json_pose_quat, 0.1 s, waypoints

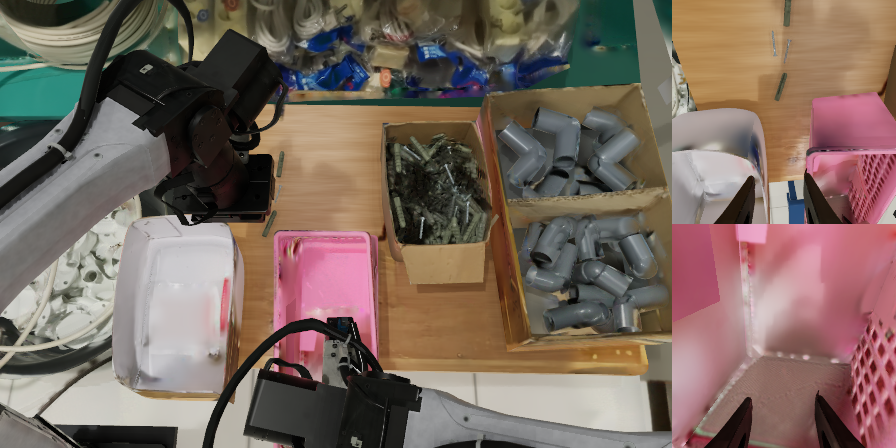R 53 8 59, -3 14 -99, 7 -99 -14, 42. L 291 118 137, 3 -10 -99, -1 -100 10, 33. Camera 59 4 729, 35 1 -94, 2 -100 0
{"right": {"position": [0.053, 0.008, 0.059], "rotation": [0.070, -0.997, -0.038, 0.010], "gripper": 0.042}, "left": {"position": [0.291, 0.118, 0.137], "rotation": [0.049, 0.999, -0.006, 0.015], "gripper": 0.033}}

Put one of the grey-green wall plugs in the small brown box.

{"right": {"position": [0.067, 0.010, 0.073], "rotation": [0.073, -0.997, -0.034, 0.005]}, "left": {"position": [0.336, 0.115, 0.138], "rotation": [0.037, 0.999, -0.012, 0.011], "gripper": 0.032}}
